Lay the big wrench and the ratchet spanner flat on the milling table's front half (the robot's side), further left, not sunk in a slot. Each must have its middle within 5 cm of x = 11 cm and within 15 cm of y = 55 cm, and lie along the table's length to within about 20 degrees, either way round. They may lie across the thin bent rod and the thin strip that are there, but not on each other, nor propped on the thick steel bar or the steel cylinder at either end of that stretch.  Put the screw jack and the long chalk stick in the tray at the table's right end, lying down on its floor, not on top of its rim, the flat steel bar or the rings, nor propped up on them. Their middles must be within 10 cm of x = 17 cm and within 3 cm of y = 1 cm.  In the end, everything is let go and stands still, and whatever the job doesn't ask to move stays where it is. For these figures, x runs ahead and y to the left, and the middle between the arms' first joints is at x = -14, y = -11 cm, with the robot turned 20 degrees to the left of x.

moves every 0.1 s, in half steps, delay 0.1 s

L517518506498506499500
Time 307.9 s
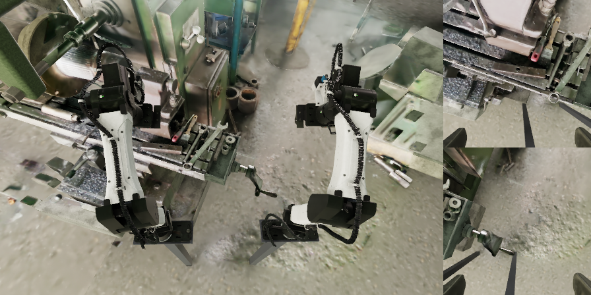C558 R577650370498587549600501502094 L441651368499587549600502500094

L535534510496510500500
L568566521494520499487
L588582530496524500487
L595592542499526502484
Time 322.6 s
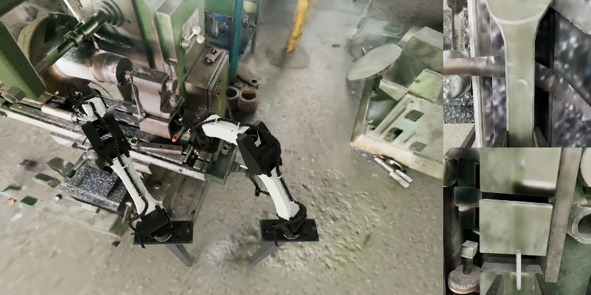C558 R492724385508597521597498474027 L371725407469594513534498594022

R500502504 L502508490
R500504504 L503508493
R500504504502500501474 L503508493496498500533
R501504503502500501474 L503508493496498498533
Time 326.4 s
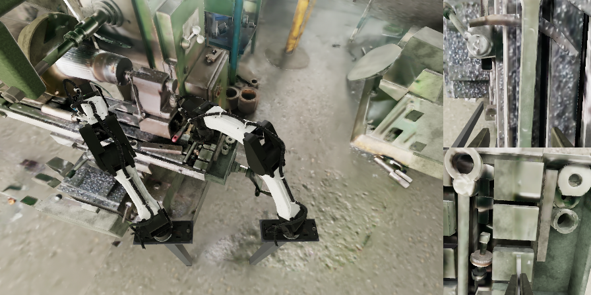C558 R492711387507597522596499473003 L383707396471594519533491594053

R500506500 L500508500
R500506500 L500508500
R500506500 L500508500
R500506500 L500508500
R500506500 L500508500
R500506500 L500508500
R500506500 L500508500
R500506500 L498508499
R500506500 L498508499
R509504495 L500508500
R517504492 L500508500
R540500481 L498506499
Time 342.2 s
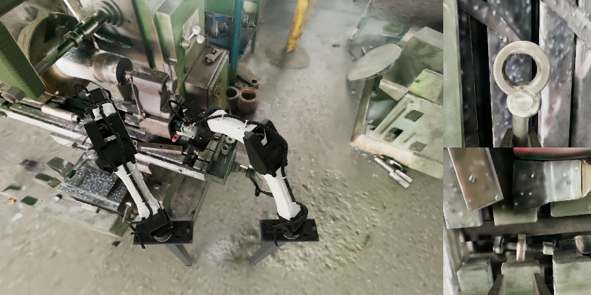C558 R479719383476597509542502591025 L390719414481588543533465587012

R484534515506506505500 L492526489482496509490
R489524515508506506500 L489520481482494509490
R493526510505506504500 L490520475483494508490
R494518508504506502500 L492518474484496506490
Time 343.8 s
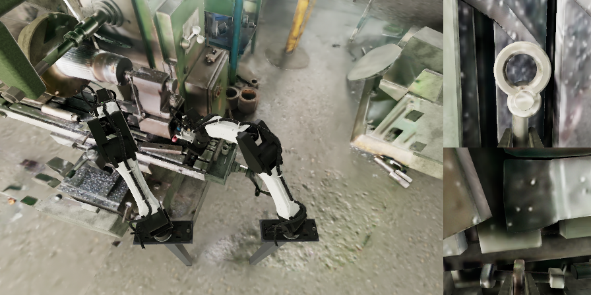C558 R477727385474596512545502589010 L389723414477591535533474591024

R502498501500500500491 L505508494
R502498501500500500491 L503510493
R500498500500500500491 L503510493
L503510493
R502496501 L503508493
R502494501 L503506493
R503484499 L503494493
R500474500 L503482493
R500454500 L503462493502500496500
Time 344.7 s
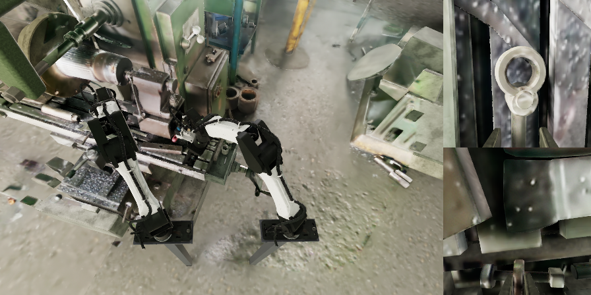C558 R477727385474596512545502589010 L389723414476591535533474591034

R500434500 L503442495506500496500
R499398502 L501418478508500497500
R498370504 L502396463507500499500
R499384502 L504390462509500500500
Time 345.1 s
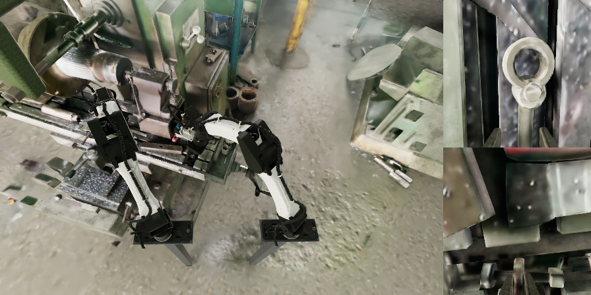C558 R477723385475596510545502589010 L390721412478592533533475591034

R503408499 L503410460507500499500
R506432496 L505444461
R504446495 L509470462498502495500
R499452502505500504491 L509476467498502495500
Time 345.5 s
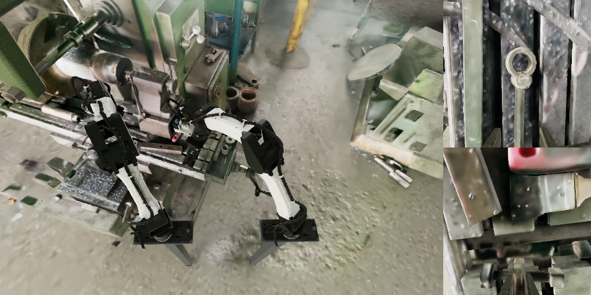C558 R477715385476597509545503589010 L389709409475590536532472591034

R495460506506500505491 L509466471
R495476506505500504491 L506456474
R496496505 L504452473
R499508502 L504458478
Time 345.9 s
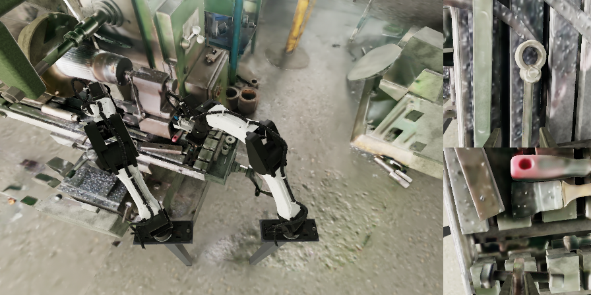C558 R477709385473596512545501589010 L390709407476591534532474591034

R499510502 L505466480
R499508502 L505472485
R499508502 L505474485
R499508502 L505474485
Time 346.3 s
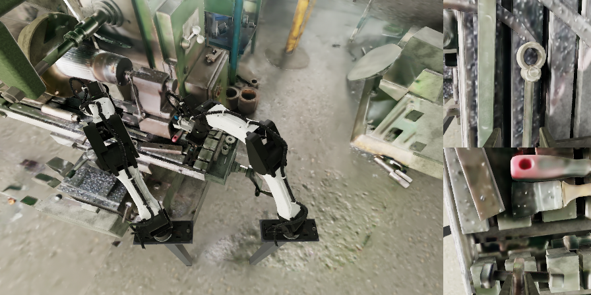C558 R477709385473596512545502589010 L389708406475591535531474591034

R499508502 L506474487
R499508502 L505476489
R499508502 L504482495
R499508502 L505494498
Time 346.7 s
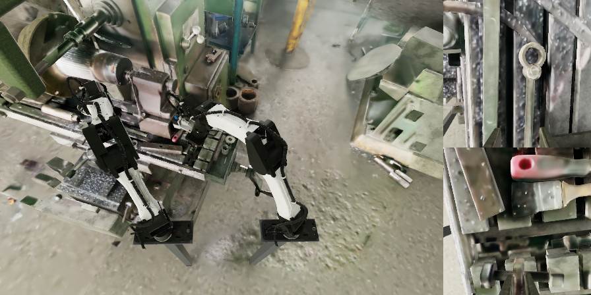C558 R477709385473596512545501589010 L389704404475590536532473591034

R499508502 L504504500
R499508502 L503506499
R499508502 L500504500
R499508502
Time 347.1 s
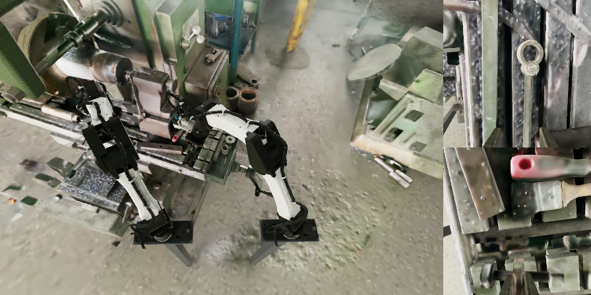C558 R477709385473596512545501589010 L390704404477590536532472590034

R499506502
R499506502
R499506502
R499506502
R499504502
hold
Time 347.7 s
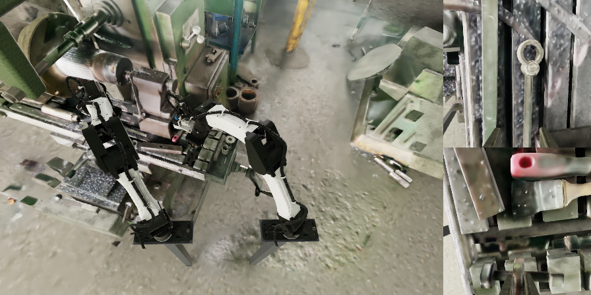C558 R477710385474596511545502589010 L390704404477590536532472590034

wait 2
R507498494
R514498489502498501491
R538498471502494501491
R562492454500490500491
